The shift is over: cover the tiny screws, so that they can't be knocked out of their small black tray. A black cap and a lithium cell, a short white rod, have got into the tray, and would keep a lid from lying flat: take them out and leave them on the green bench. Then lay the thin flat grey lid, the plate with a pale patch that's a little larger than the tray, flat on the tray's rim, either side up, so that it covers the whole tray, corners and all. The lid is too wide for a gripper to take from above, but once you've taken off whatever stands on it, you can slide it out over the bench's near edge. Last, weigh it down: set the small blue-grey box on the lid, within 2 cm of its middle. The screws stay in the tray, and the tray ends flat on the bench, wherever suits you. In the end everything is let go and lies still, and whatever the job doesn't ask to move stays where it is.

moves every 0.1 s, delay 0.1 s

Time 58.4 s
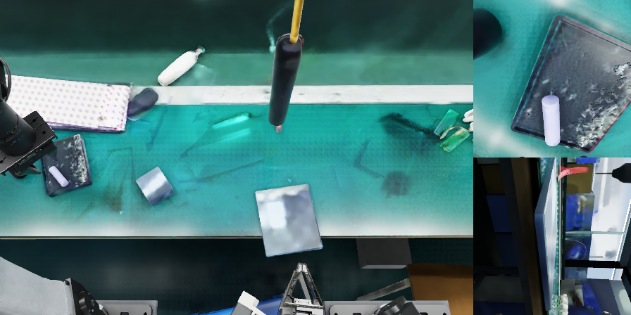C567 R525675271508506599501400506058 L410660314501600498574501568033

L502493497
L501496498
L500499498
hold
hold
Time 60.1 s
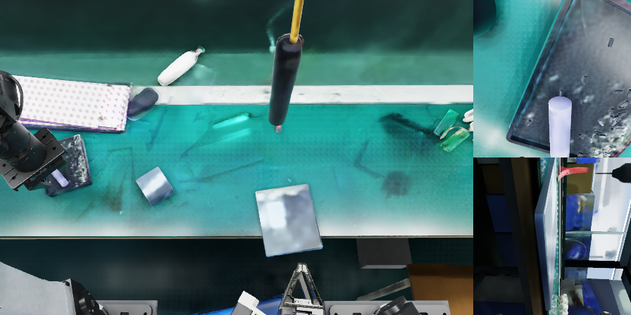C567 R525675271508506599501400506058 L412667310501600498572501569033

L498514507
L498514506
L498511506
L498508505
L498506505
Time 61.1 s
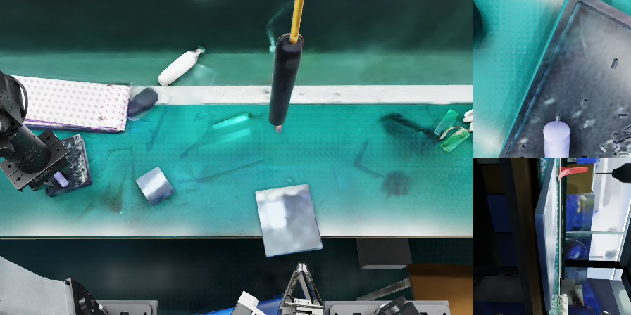C567 R525675271508506599501400506057 L412671311500600499572501569033

hold
hold
L500500500500500500467
L500500499500500500467
L500500499500500500487
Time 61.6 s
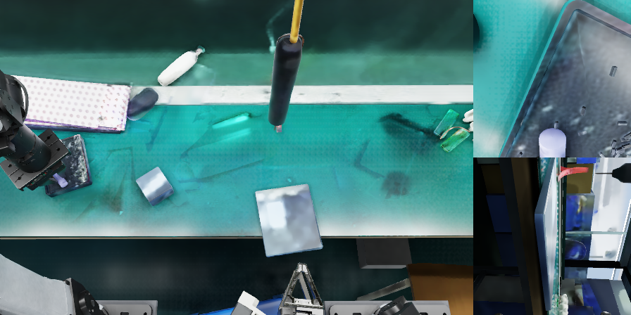C567 R525675271508506599501400506057 L411672312500600499572500569013

L500500499500500500488
L500500500500500500488
L501500500500500500488
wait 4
L500490499
L500480500
L509475489500505500490
L518472479501510500490
L519476479502510500490
L522490471500512500490
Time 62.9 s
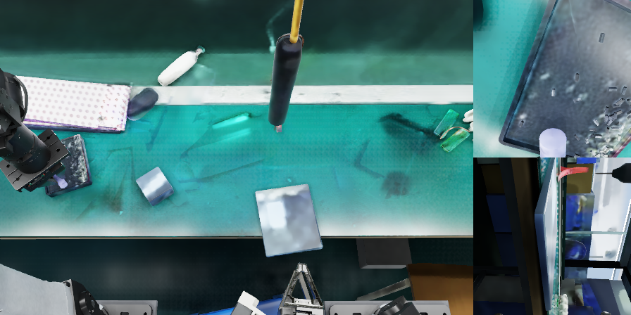C567 R525675271508506599501400506057 L414667309500600500575500566012

L522502471498513499490
L522506471498513499490
L516502481501511500490
L508505492503508500490
L503508498503505500490
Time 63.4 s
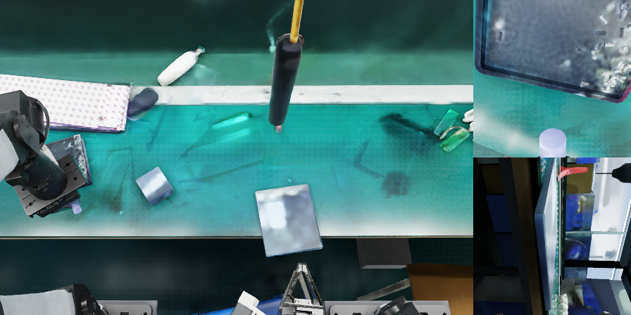C567 R525675271508506599501400506057 L423668297501600496583501556012

L501511502503503500490
L500509504503502500490
L500508505503502500490
L500507506502502500490
L500508506502502500490
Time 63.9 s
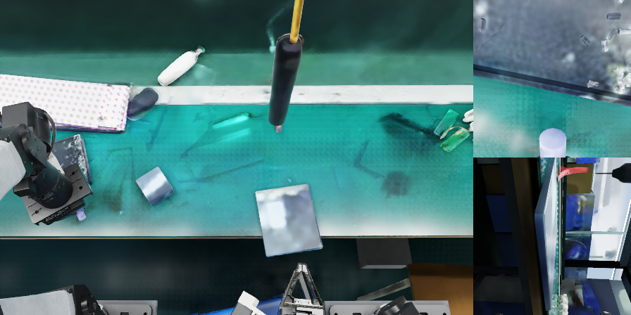C567 R525675271508506599501400506057 L423672296501600497584501554012

L500508506
L500507506
L500504505
L500501505
L500501504
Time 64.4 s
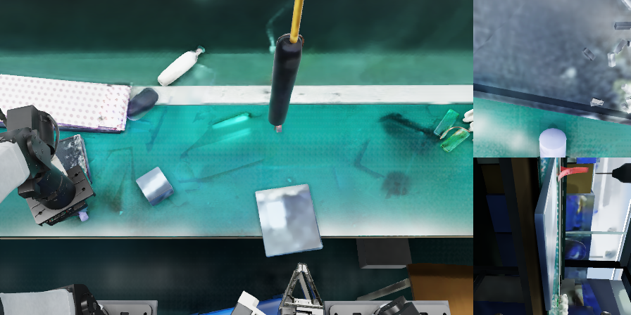C567 R525675271508506599501400506057 L423675296501600498584501554012

L500501504
L500501504
L500501503
L500501503
L500501503
L500501503501501500524
L500501503501501500524
L501501503501501500520
hold
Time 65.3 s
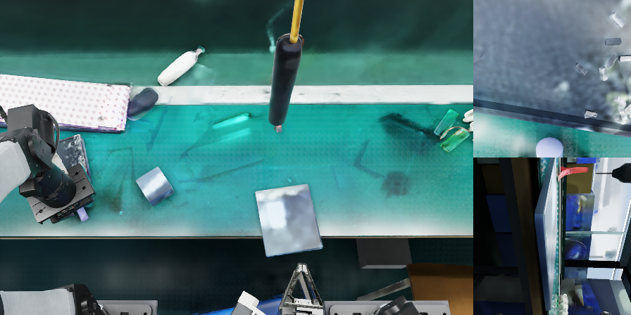C567 R525675271508506599501400506057 L423676298500600499585500553035

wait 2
L500486501
L500474503
L498455508500501500507
L495439511501502500507
L490449518500506500522
L487468519497509499519
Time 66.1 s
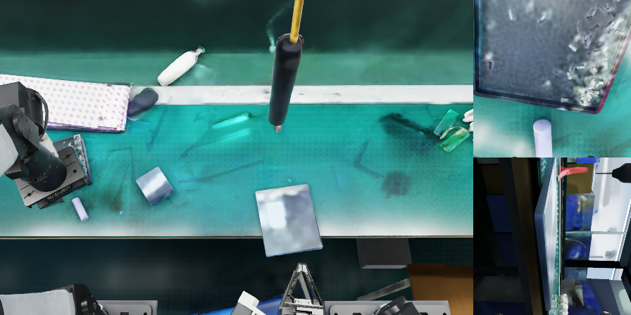C567 R525675271508506599501400506057 L421664304499600503586500551045

L489487510495508498510
L489495509494507498519
L489493511496507499519
L488489517498507500511
L489490515499506500500
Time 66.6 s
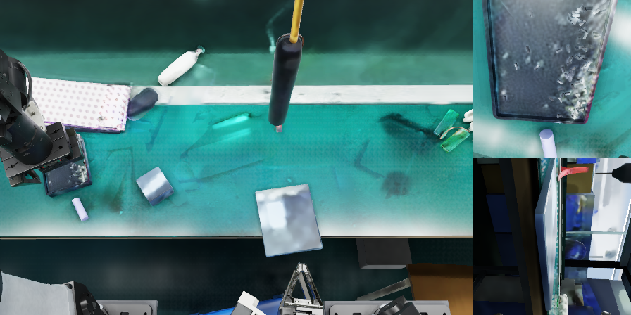C567 R525675271508506599501400506057 L417660312500600500591500541078

L490491510499505500514
L492493506499504499514
L492493506499503499508
L493493505
L493493506499502500500
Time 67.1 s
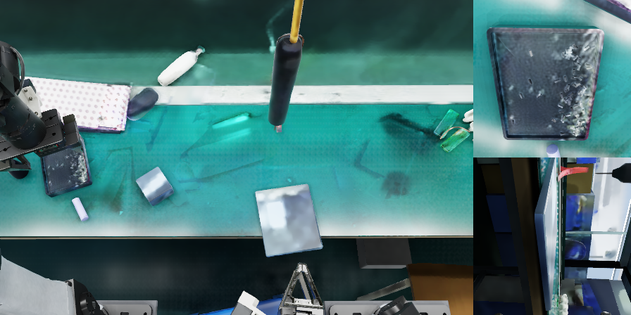C567 R525675271508506599501400506057 L414659317500600500594500535092

L493493505
L493493505499501500500
L494493502
L496494500
L497494498
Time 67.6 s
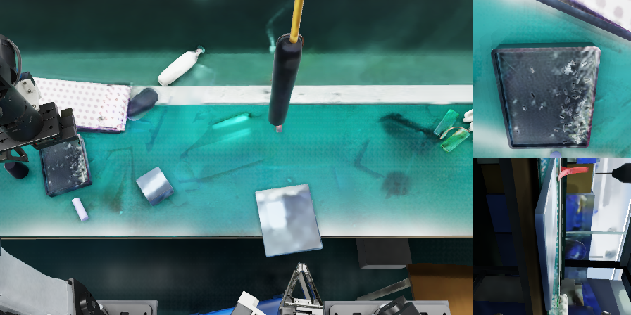C567 R525675271508506599501400506057 L413658320500600500595500532092

L497494498
L497495498
L497495498
L497496498
L498497498
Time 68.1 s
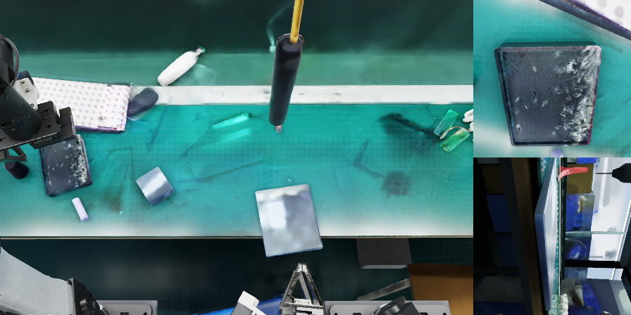C567 R525675271508506599501400506057 L412657320500600500595500532092

L500498499
hold
hold
hold
hold
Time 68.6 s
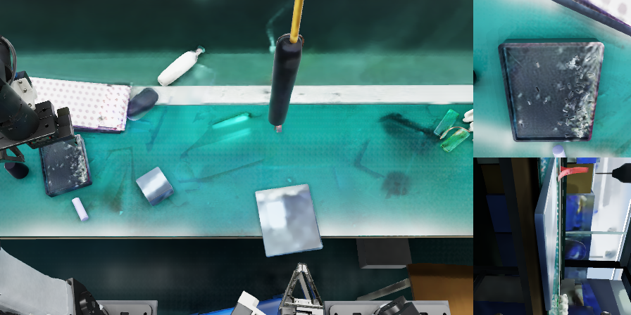C567 R525675271508506599501400506057 L412657319500600499594500533092

L498510500501500497500
L496520499502500494500
L495528498503500493500
L497531498503501492500
L500527501504502493500
L500522505505502494500
L501518504504502495500
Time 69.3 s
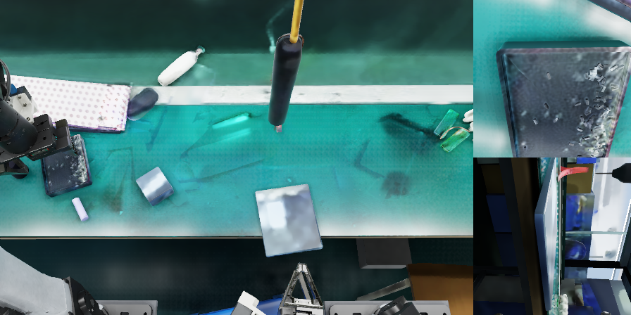C567 R525675271508506599501400506057 L410665317507600499594493534092

L502515504503501497500
L503514502502501498500
L503514501
L503514500
L503514500
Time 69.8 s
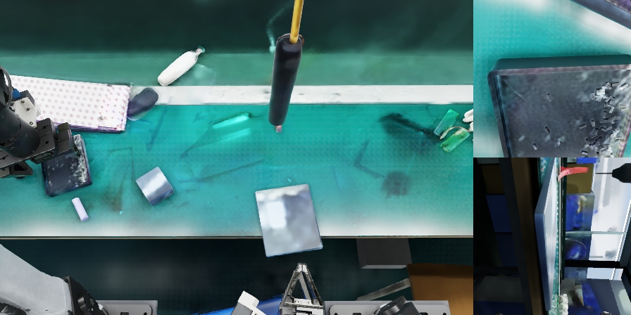C567 R525675271508506599501400506057 L409669318509600501594491533092

L503511500
L503508500
L504506500
L504506499
L503504499
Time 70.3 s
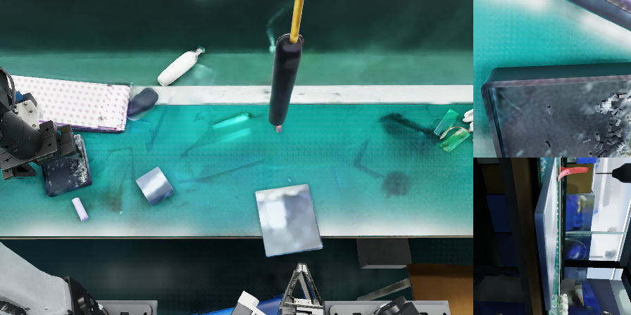C567 R525675271508506599501400506057 L410672318509600502594491533092

L502502500
hold
hold
hold
hold
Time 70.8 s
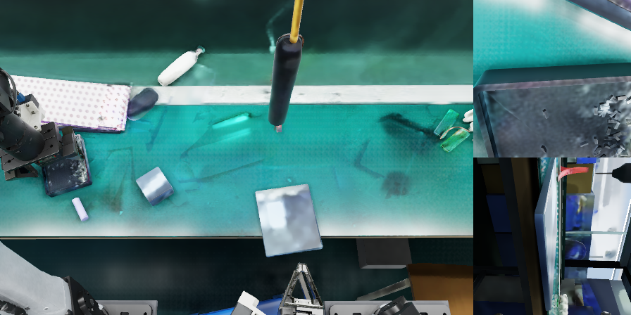C567 R525675271508506599501400506057 L410673318510599502594489533092

L505501500
L508500501
L507500502
L505502502499499504500
L503505502498498508500
L500507501497498510500
L496506500497498510500
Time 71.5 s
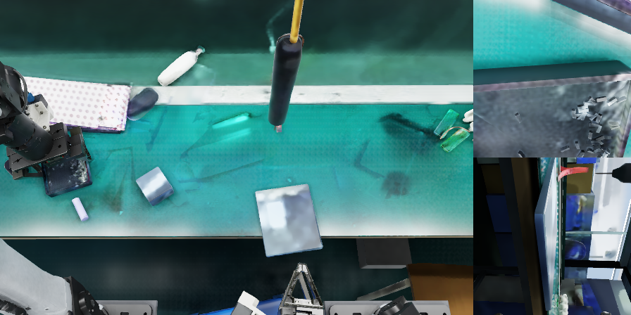C567 R525675271508506599501400506057 L413674319508600501595492531092

L492506499498497508500
L493504499499497506500
L494502499499497504500
L495501500499497504500
L496501499499498503500
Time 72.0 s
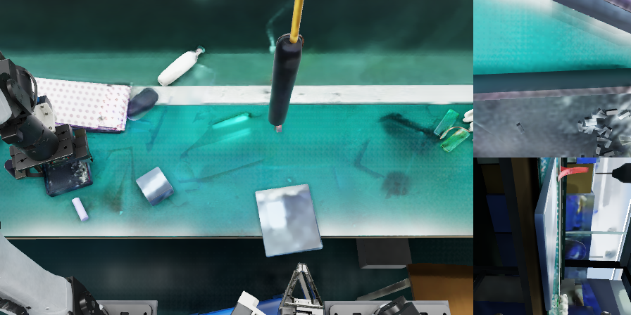C567 R525675271508506599501400506057 L413675319503600500595497531092

L496501499499498503500
L496500499499498503500
L497500499499498502500
hold
hold
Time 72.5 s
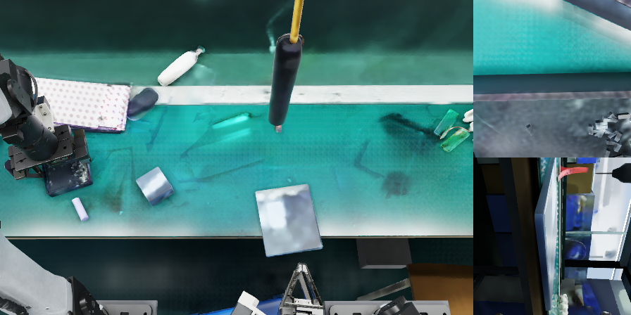C567 R525675271508506599501400506057 L412676319501600499595499532092

hold
hold
L500499501500500500460
L500499501500500500460
L500499500500500500460
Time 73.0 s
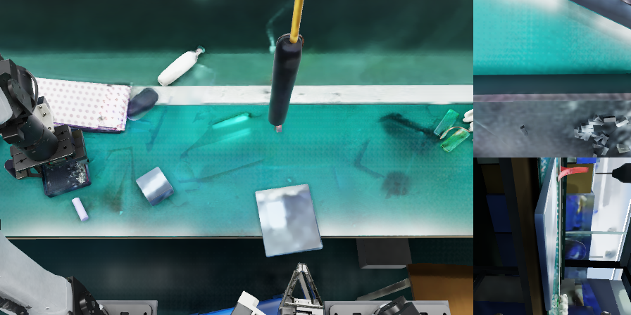C567 R525675271508506599501400506057 L412676318501600499594500533084

L500499501500500500460
L500499501500500500460
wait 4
L500487500
L500475500
L506457499
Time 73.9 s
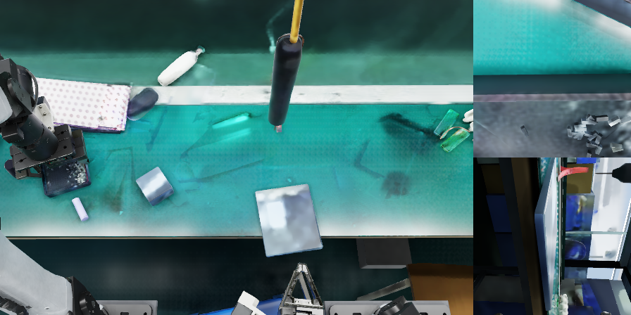C567 R525675271508506599501400506057 L412675318501600498594500533084

L512442497502501500490
L526452492502502501490
L537468487501503500490
L545488481
L532498482
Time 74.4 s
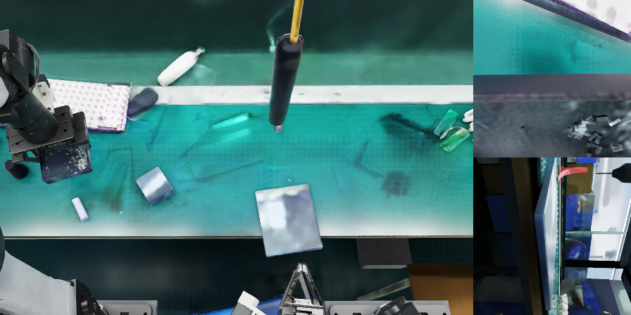C567 R525675271508506599501400506057 L420660319500600500596500529084

L530498483499499499490
L532496487502499500490
L540495486502500500490
L532495490
L529496490502499500490
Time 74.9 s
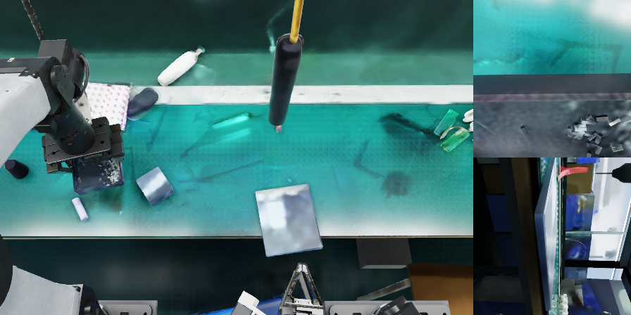C567 R525675271508506599501400506057 L436660314500600497597501524084

L531497489502498499490
L539497486502500499490
L531496489
L529496490502498499490
L531497489502498499490
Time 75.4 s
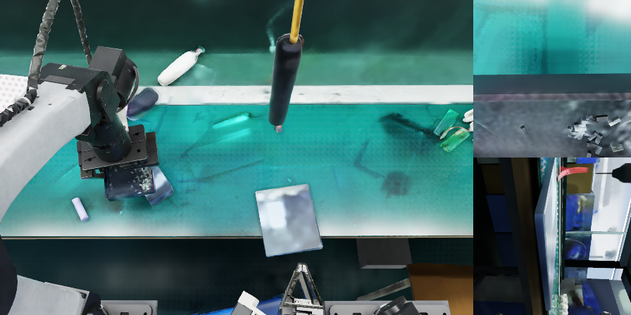C567 R525675271508506599501400506057 L449660311499600497598501520084

L539497487
L530497489
L529497490502498499490
L531497491502498499490
L539497490502500499490
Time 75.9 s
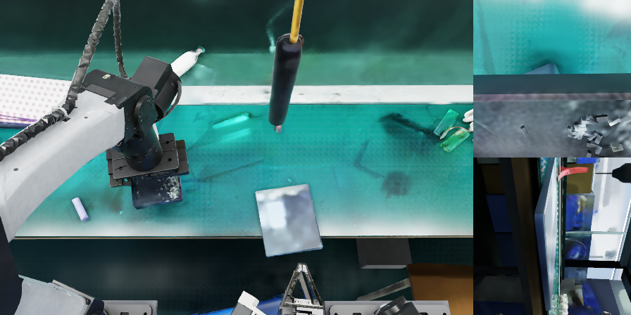C567 R525675271508506599501400506057 L462660307499600497598502519084

L531497494
L530497496501498499490
L533498495501498499490
L540498493501499499490
L531498493
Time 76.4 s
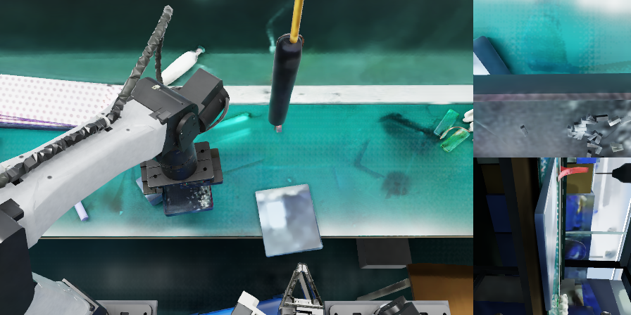C567 R525675271508506599501400506057 L477660303498600498599502515084

L526508494501498499490
L522517495501498499490
L523521496
L516524498
L507523500
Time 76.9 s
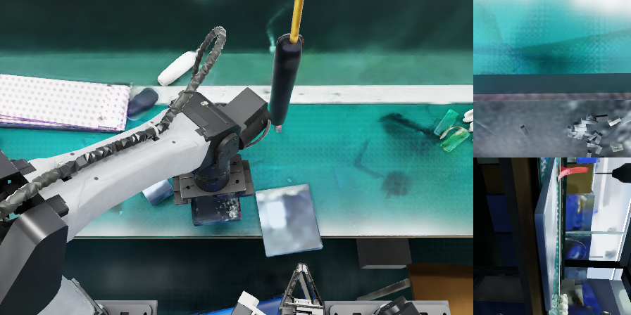C567 R525675271508506599501400506057 L488664300498600498599502513084

L501522501
L501519502
L501516503
L500511502
L500510502
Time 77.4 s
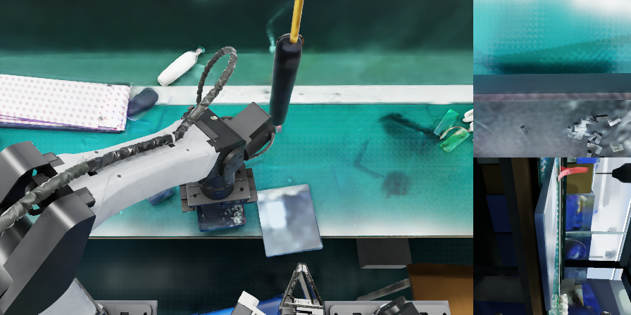C567 R525675271508506599501400506057 L489671300498600499599502514084

L500510502
L500512502
L500512501
L499510501
L499507500
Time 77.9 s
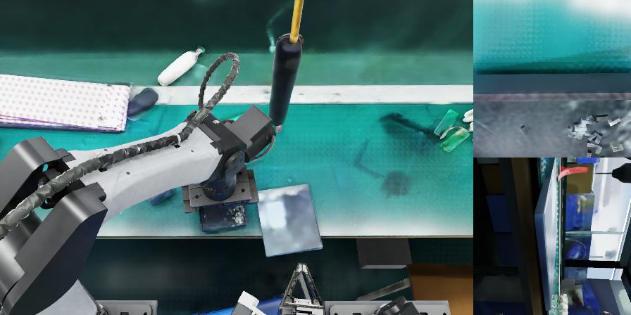C567 R525675271508506599501400506057 L490674300499600499599501514084

L498504500
L498503500
L497503499
L497503499
L498503499
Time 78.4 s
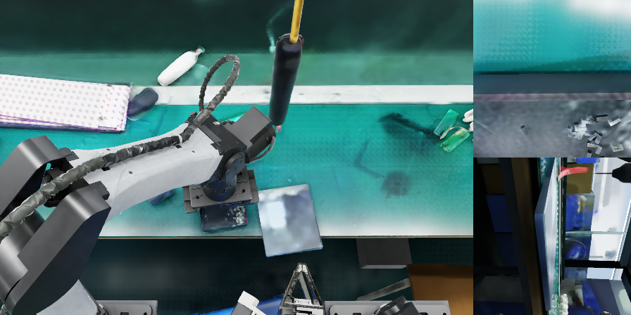C567 R525675271508506599501400506057 L490675300499600499599501514084

hold
hold
hold
L500500501500500499514
L500500501500500499509
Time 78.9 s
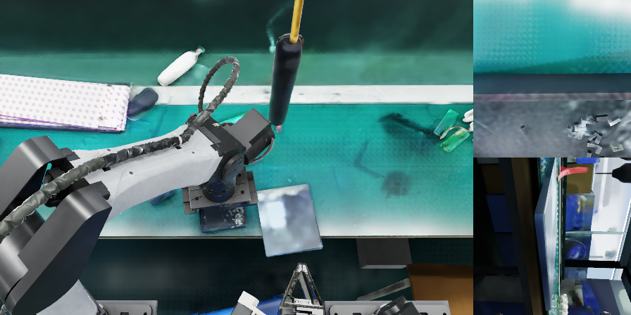C567 R525675271508506599501400506057 L489676300499600499599501514084

L500500501500501499509
hold
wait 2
L501491501
L503481503
L500462503500499500500
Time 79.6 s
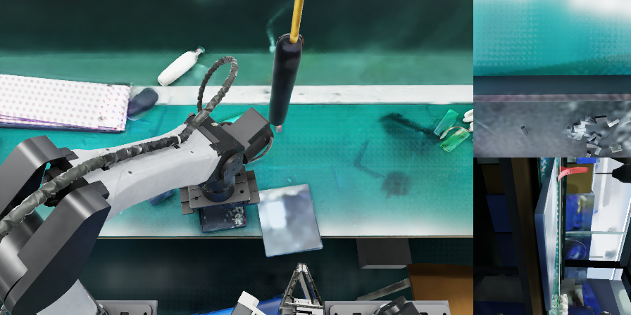C567 R525675271508506599501400506057 L489676300499600499599501515092

L497444504
L481448505500493500494
L465460503499487501494
L461478499497487503500
L459488498496486503494
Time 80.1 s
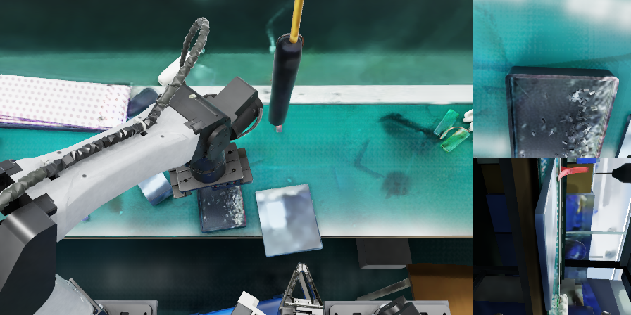C567 R525675271508506599501400506057 L485661305502600502597498523087

L458492499497485502494
L463493500498486502500
L466491501499486501494
L472491501499488501494
L474492499499489501500
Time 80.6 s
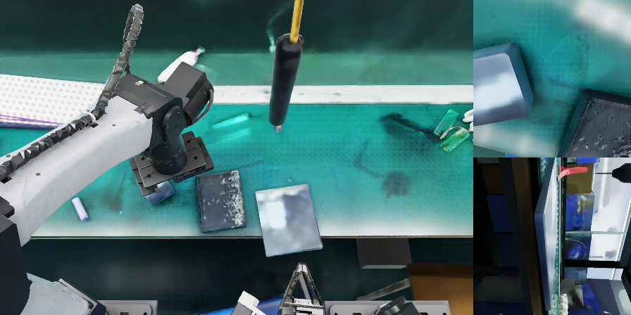C567 R525675271508506599501400506057 L470660307500600500592500540078

L476493499499490501500
L482493498499493501500
L486493498499494501500
L488494498499495501500
L488494497499495500500
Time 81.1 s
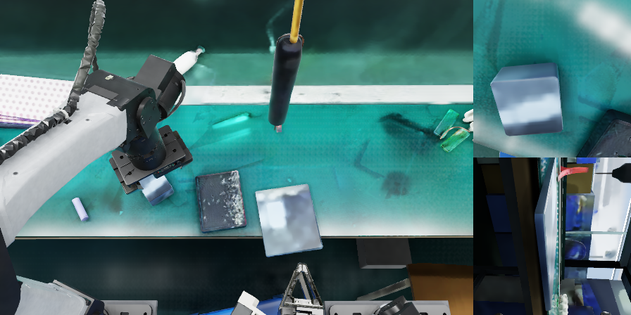C567 R525675271508506599501400506057 L463659308500600500587500550076

L489493497499496500500
L489493497499496500500
L490493497499496500500
L493494496
L496494495
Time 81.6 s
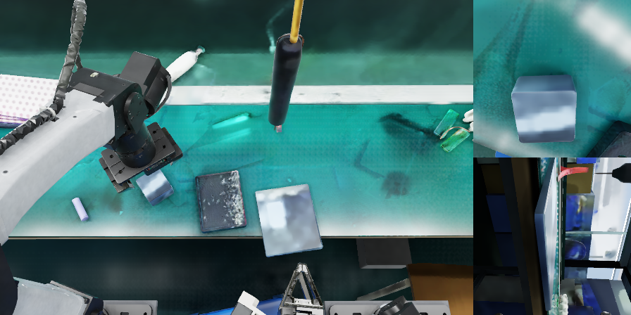C567 R525675271508506599501400506057 L459659309500600500583500555076

L498494495
L499494495
L499494495
L499494496
L500496498
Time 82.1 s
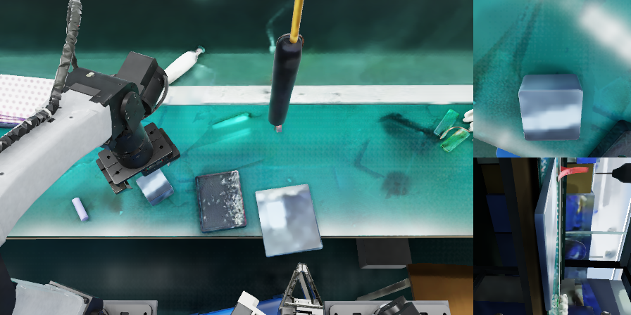C567 R525675271508506599501400506057 L458658308500600499583500556076

L500497500
L501498501
L501498502
L501498503
L501498503
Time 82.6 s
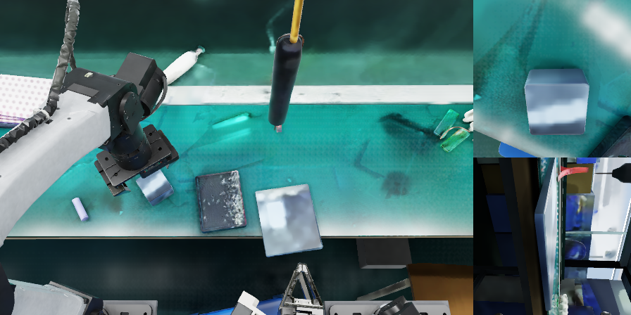C567 R525675271508506599501400506057 L458658307500600498583501556076

L501499503
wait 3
R500499507
R500498512
R499498512
R498500512
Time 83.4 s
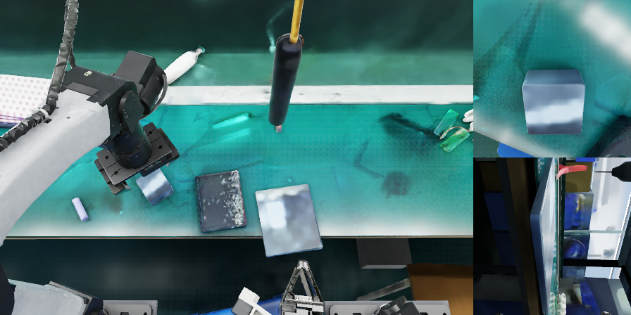C567 R526675273510506599500400506057 L458657307500600499583501556076

R495501510
R496501511498498502500
R496501510498498502500
R496500509498498503500
R495501508499498503500
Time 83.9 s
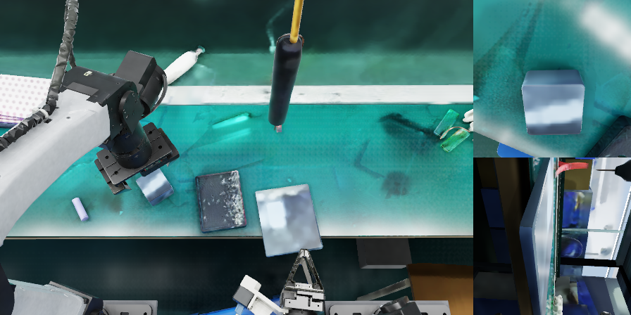C567 R527675277511505599498400506057 L458657308500600499583501556076

R495501508499498503500
R495501506499498503500
R496500503499497503500
R495500501499497504500
R496500501499498504500
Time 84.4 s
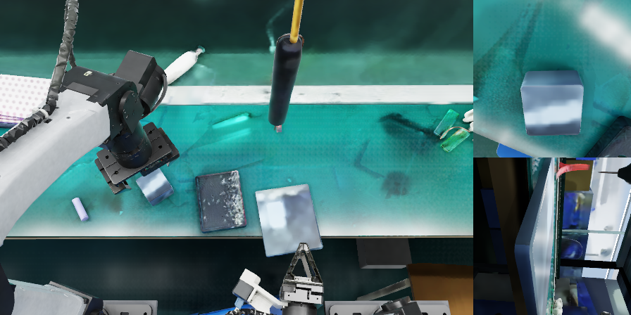C567 R527675279511506599498400506057 L458657308500600499583500556076

R495500500499498504500
R496500500499499504500
R497500500499499503500
hold
hold
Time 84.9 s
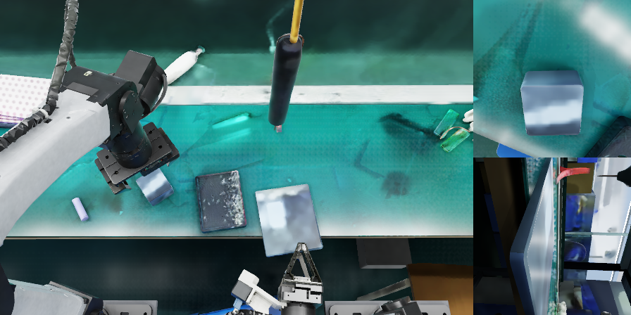C567 R526675279509507599501400507057 L458657308500600499583500556076

R500500500500500500460
R500500500500500500460
R500500500500500500462
R500500500500500500482
R500500500501500500495
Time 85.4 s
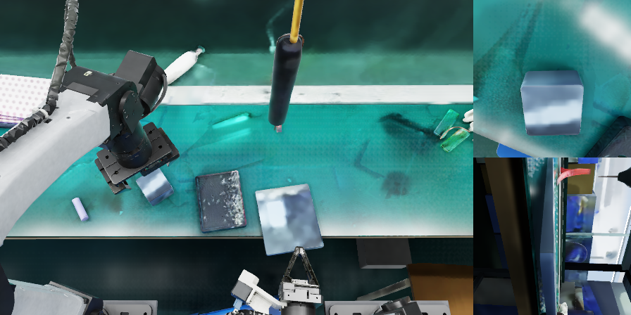C567 R526675279509507599501400507005 L458657308500600499583500556076

hold
hold
hold
hold
hold
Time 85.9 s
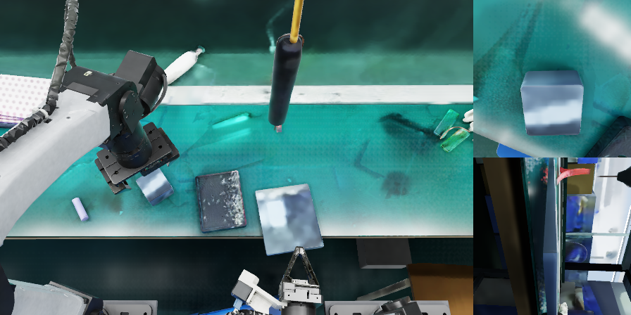C567 R526675279509507599502400507004 L458657308500600499583500556076

hold
hold
R500490500
R500479500
R498467501
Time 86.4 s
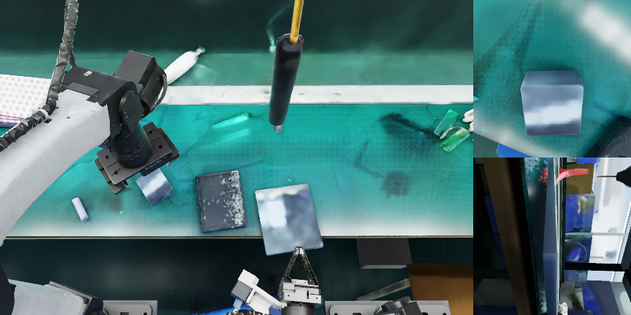C567 R525674279509506599502400506004 L458657308500600499583500556076

R496458502
R484466508
R473477513500499496497
R476487512501499494497
R472491510500497495497
